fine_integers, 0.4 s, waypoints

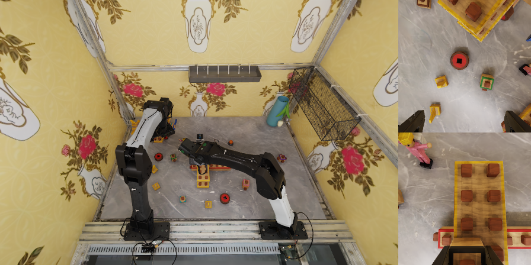R 321 64 130, 53 2 -85, 1 -100 -2, 31. L 398 273 203, 13 22 -97, 51 -85 -12, 79. Camera -141 58 882, 65 1 -76, 0 -100 -2
32111,6428,12971,-30013,-21,-8593,3068,39848,27282,20326,-28467,-7670,-2749,7935

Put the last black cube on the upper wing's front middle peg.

32035,6430,13255,-30008,-31,-8600,4680,39892,27274,20330,-28479,-7675,-2762,7884
